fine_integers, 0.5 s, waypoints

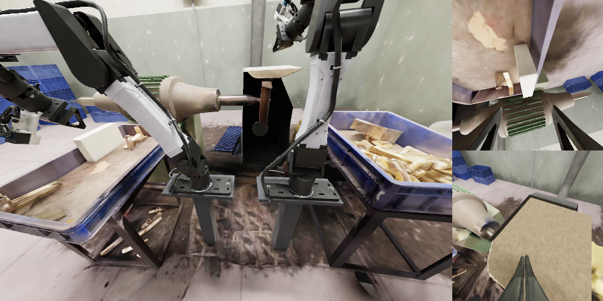R 443 -111 724, 72 45 -53, 52 -86 -1, 0. L 66 583 549, 53 17 -83, 3 98 22, 73. Camera -321 11 703, 83 13 -54, 11 -99 -6
44332,-11109,72363,-24373,-6712,-13525,0,6606,58319,54897,1199,25700,2708,7270

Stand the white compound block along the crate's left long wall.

done
